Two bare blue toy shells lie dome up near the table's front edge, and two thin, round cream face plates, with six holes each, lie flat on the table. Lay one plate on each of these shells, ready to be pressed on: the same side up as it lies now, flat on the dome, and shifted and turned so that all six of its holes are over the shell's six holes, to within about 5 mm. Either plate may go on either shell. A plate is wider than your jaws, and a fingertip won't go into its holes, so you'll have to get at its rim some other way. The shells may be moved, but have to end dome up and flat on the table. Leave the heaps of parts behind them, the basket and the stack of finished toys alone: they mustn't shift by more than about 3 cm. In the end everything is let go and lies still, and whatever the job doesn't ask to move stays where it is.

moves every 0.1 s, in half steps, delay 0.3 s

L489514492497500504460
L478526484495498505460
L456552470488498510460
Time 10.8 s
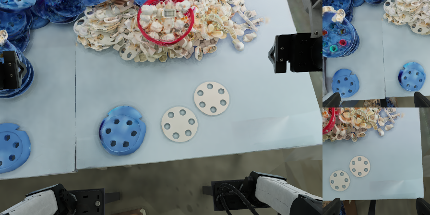C572 R566621321494589545600502508094 L415621309497588547600500507094

L438562459489496518460
L420574448487498526460
L410584442486500532474
L400590442484500534491
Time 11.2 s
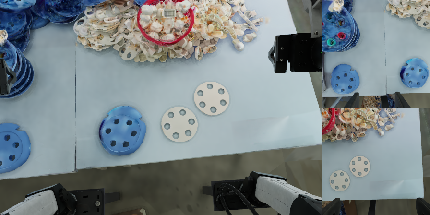C572 R566621321494589545600502508094 L411628306496592540600500509036

L394592445482502535500
L391592451481502537500
L388592453483504540500
L388592457483504540500
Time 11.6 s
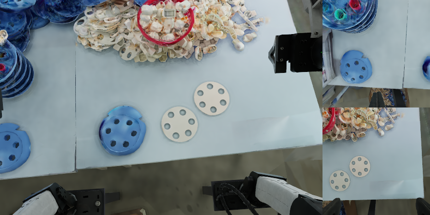C572 R566621321494589545600502508094 L399646295487595527599510513000

L383594462483504540500
L379596473483504538500
L376606479482502535500
L382598488484502532500
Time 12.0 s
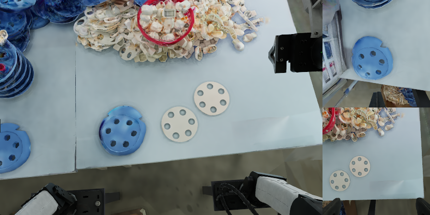C572 R566621321494589545600502508094 L385664285475596515596524512000

L392582494487502530500
L409556501491504529500
L425540499494502525500
L445524499495502519500
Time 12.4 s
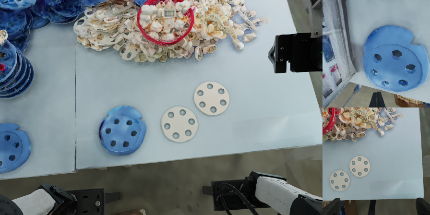C572 R566621321494589545600502508094 L370683280465594505594534510000

L458518497495500515500
L472510495496500510500
L483506491497500508500
L490504490495500505500
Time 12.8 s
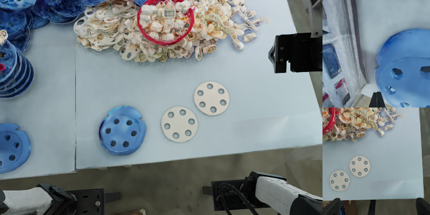C572 R566621321494589545600502508094 L361690281458591503591542508000

L494506489
L496506489
L496506489
L498506489
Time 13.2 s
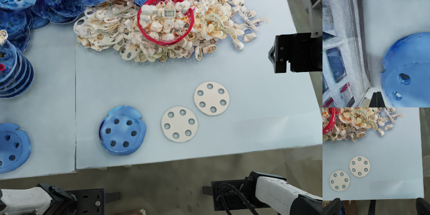C572 R566621321494589545600502508094 L359691281455589503589545507000

L497504493
L499504496
hold
hold
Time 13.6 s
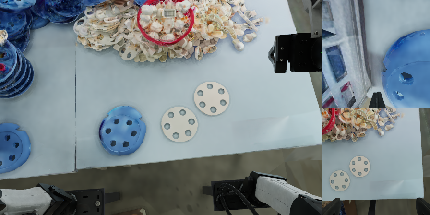C572 R566621321494589545600502508094 L358691280454589502588546507000

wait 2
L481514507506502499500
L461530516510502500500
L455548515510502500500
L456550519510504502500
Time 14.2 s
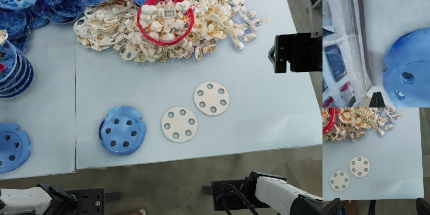C572 R566621321494589545600502508094 L358692280453588501588547507000

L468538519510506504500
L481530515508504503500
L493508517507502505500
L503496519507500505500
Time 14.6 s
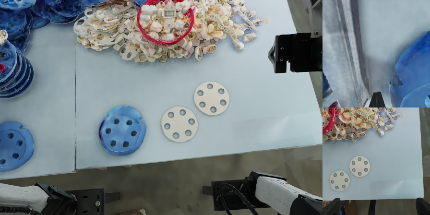C572 R566621321494589545600502508094 L353701278455589499589545508000

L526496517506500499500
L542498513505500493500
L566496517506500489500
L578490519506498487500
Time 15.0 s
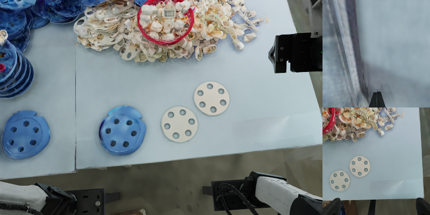C572 R566621321494589545600502508094 L352704278454589499589546508000

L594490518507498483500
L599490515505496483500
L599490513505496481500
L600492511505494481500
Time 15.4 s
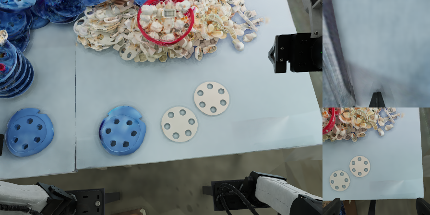C572 R566621321494589545600502508094 L359705279456590500590543507000

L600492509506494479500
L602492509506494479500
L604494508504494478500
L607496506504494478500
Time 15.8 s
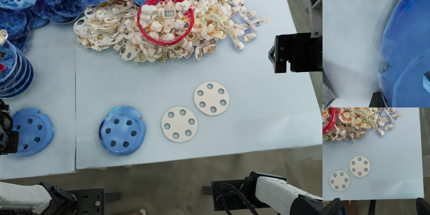C572 R566621321494589545600502508094 L372705281461592501592539507000

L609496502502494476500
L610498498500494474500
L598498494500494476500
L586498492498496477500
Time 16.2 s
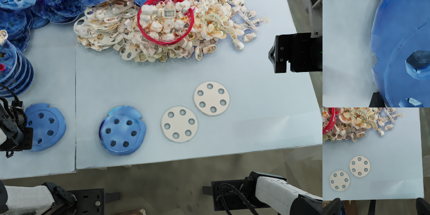C572 R566621321494589545600502508094 L382704284465593503593535507000

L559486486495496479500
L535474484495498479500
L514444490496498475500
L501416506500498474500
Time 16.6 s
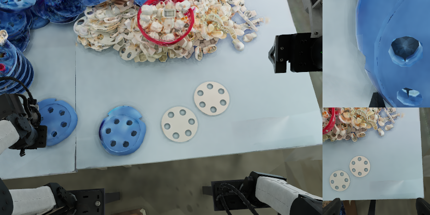C572 R566621321494589545600502508094 L395705286471596503595529507000

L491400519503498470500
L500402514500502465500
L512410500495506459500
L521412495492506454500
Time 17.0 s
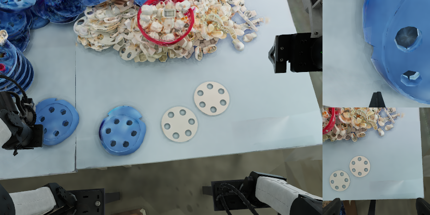C572 R566621321494589545600502508094 L394698286478598502597521510000

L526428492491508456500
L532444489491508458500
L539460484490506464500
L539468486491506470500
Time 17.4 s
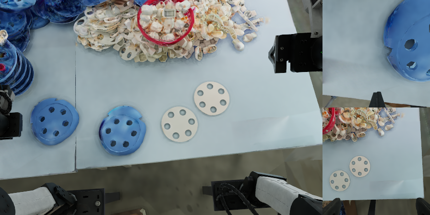C572 R566621321494589545600502508094 L389684290489599504599511511000

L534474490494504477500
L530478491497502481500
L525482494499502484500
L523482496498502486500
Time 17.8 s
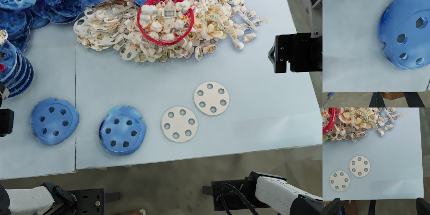C572 R566621321494589545600502508094 L389680289499600501600500509000

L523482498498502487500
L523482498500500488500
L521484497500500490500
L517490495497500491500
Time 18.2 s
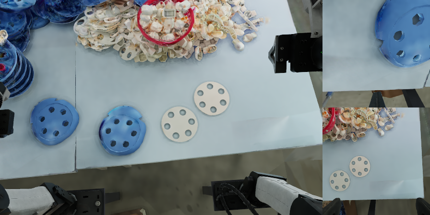C572 R566621321494589545600502508094 L390680289502600500600498509000

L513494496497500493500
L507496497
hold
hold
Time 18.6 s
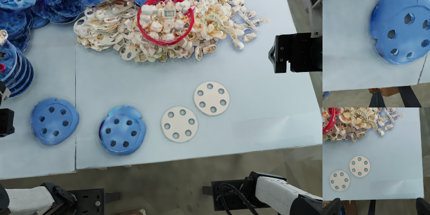C572 R566621321494589545600502508094 L392678289506600500599494509000

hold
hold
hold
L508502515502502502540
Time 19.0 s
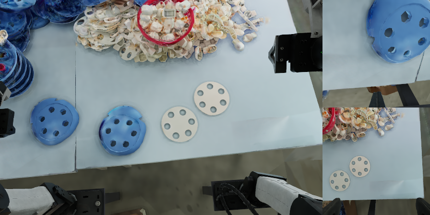C572 R566621321494589545600502508094 L393678288508600500599492509000

L520504528501504504540
L540508551501506506540
L555512572501506506523
L561520598502506511515
L559522618504504513500
L542532637508502515500
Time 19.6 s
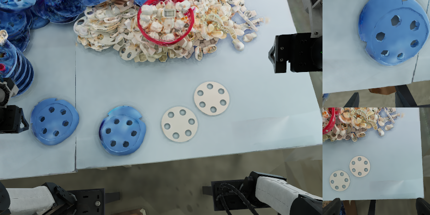C572 R566621321494589545600502508094 L398678292508600498600492503052

L524540646509500516500
L502552630509498516500
L491560612509496516500
L485558577508496514500
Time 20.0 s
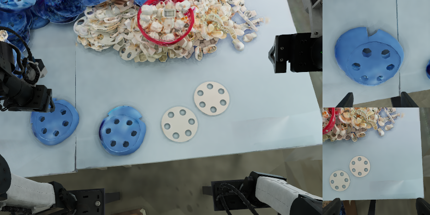C572 R566621321494589545600502508094 L411682309507600496600493494061

L482554556508496512500
L483538540508496512500
L484528536510496510500
L487516530510496510500
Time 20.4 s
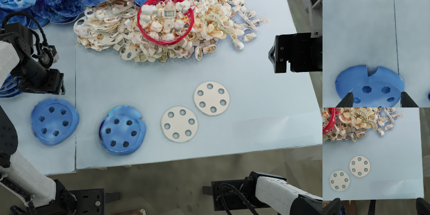C572 R566621321494589545600502508094 L412690322505600495600495493061

L487510526509498510500
L488508522507498509500
L488508520507498509500
L489508518507498509500
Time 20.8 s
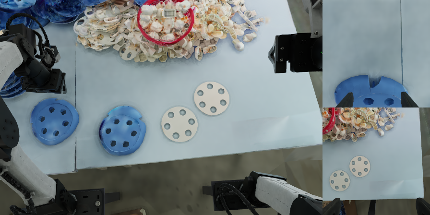C572 R566621321494589545600502508094 L411695325504600496600496494061

L489508516507498509500
L492506513505498507500
L495506507
L498506502
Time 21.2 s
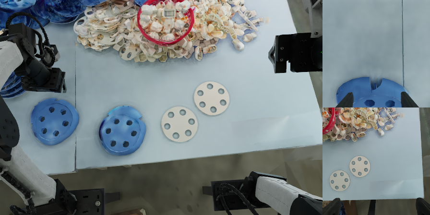C572 R566621321494589545600502508094 L411695326503600498600497494061

hold
hold
L503502496
L503502494
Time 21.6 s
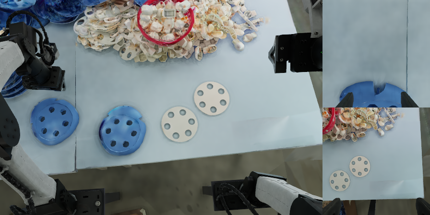C572 R566621321494589545600502508094 L410695328500600500600500495061

L503502494
L503502494
L503502494
L503502494
L501502494
L501502494
L501502496
L501502496
L501502496
L501500496
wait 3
L497524495498496500500
L493548493496492499500
L491558494498490500500
L487554504502490500500
L485518514512488502500
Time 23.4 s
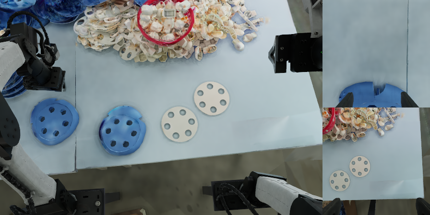C572 R566621321494589545600502508094 L410697327500600499600500495061

L483488519517484505500
L484482499517472505500
L487480482515464505500
L491480458512456502500
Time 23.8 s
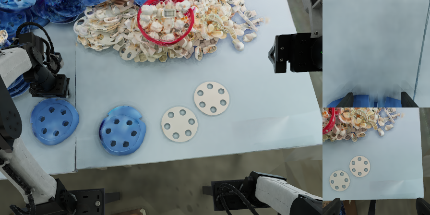C572 R566621321494589545600502508094 L411705324501600495600499498061

L495482446510452502500
L497482445510454502500
L501484445508456501500
L501484458508466501500
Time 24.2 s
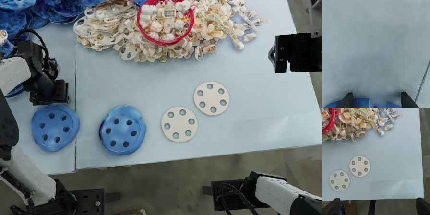C572 R566621321494589545600502508094 L411706318501600497599500513061

L502484466508474501500
L498470487506488501500
L494456501504498501500
L493428519506504501500
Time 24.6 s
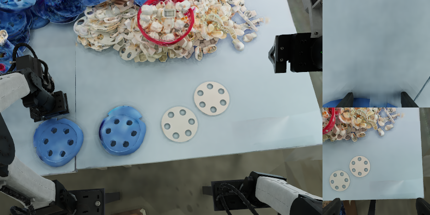C572 R566621321494589545600502508094 L412706308501600496595500530061

L493398529510508504500
L501394531513514498500
L512404522511520494500
L529410507506526487500
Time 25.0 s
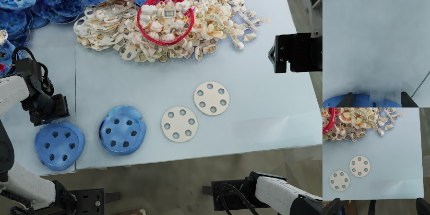C572 R566621321494589545600502508094 L413703306501600495595501532061

L544406503505534483500
L541408509509532483500
L535416510511526486500
L523438506510518490500
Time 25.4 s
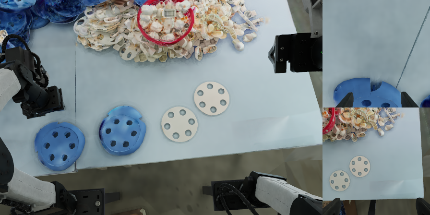C572 R566621321494589545600502508094 L414693308503600497597498526061

L515454505507512493500
L511460508509510495500
L508460514511508498500
L508460515513506498500
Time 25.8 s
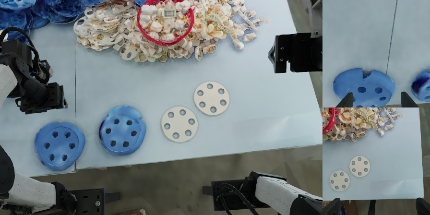C572 R566621321494589545600502508094 L418686308509600496598492516061

L505462517513506498500
L504466515513504498500
L503480509506502499500
L502492502
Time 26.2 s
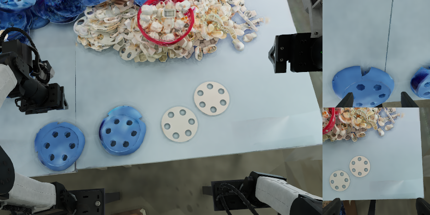C572 R566621321494589545600502508094 L418685307510599495599491515061

hold
hold
hold
hold
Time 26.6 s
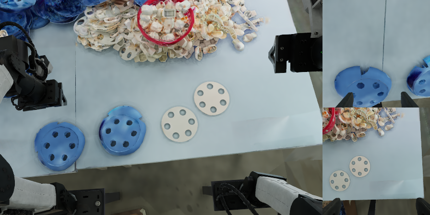C572 R566621321494589545600502508094 L419681309510599500599490512061

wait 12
R498512502498500502460 L518504503500500498484
R495526503495498503460 L537506506500500498484
R489552506491496507471 L573508510501500494492
R484568509488496508491 L599510515501496492500
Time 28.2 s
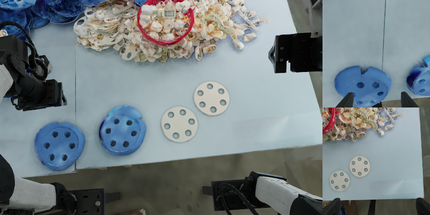C572 R566621321494589545600502508085 L419681309510599500599490512058

R477584514486494512495 L629512518502492488500
R472592520485494516500 L646516523502488486500
R468600523485492518500 L656518524503486484500
R465606527484492520500 L657520529503484484500
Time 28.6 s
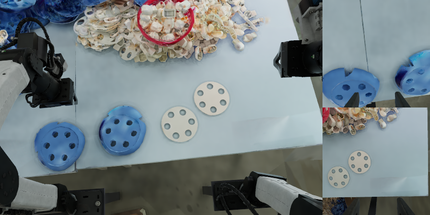C572 R566631320493592538600505508047 L431681311512599499599488507046

R465606527484492520500 L656514537505482483500
R463606528484492520500 L659510545507482483500
R463606526484492520500 L660508547507482481500
R461606524484492520500 L661510546507482481500
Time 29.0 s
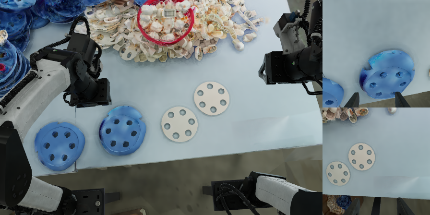C572 R563648321486596526599512510046 L457683311517599497598484506046

R462606522483492519500 L661512544505484481500
R462606522482492521500 L661514542505484483500
R462610520482492521500 L663520542505486483500
R461610516480492521500 L664524540505486483500
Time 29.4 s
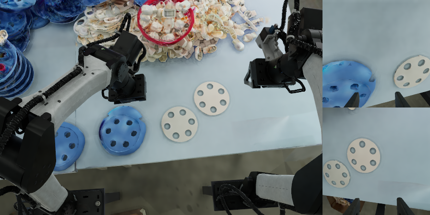C572 R560664323480597516598519511046 L479685315522598499597478507046

R461598514483490519500 L642534536505486483500
R463586512484490520500 L624542533503486484500
R468566507489492516500 L588544529502488486500
R473550504489494514500 L568542528504490489500
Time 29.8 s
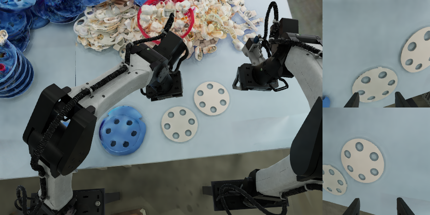C572 R556684326472596503595528510046 L508688320529596501595471508046

R476532500492494513500 L545530522504492490500
R476522496494496511500 L535520522506494491500
R480512497494496509500 L527510521506496491500
R481504495496496510500 L521506520506496491500
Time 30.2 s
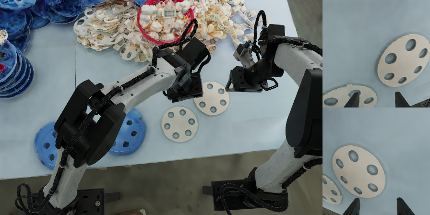C572 R554695328467594497594533510046 L521695322532595501594469512046

R483504491494496509500 L517504517505496493500
R483504491494496509500 L514506515505496493500
R484504489492498509500 L514506515503498494500
R484504489492498509500 L514506513503498494500
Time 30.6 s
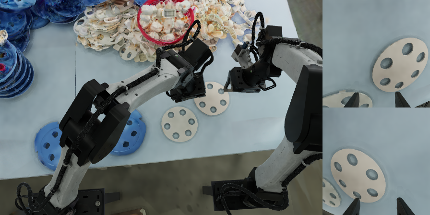C572 R553697329466594497593534511046 L524696323533594502594467513046

R488502490493498507500 L510508510
R489498492495498505500 L505504507
R495496493 L503500505
R497496493
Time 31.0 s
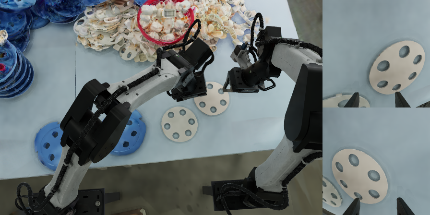C572 R552698329464593496593536511046 L525697324534594503593466513046

R501496496
hold
hold
hold
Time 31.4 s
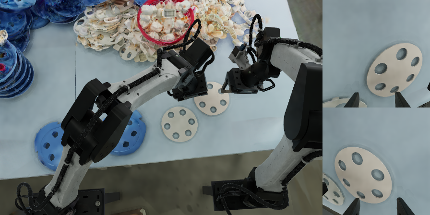C572 R551698328462592494592538511046 L526697325536593504592464513046

hold
hold
hold
R506514501500500498488 L501514494500500500488
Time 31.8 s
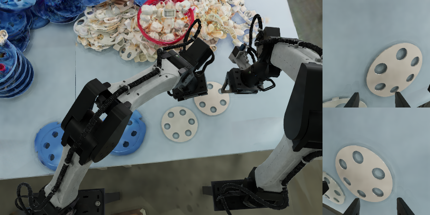C572 R551697328462592493592538511046 L526697325536593504592464513046

R508528499500500498488 L504526489500500500488
R506536499502500498494 L506534489500500500493
R504538501 L504544487
R502534498 L500542486
R501532496 L498536486
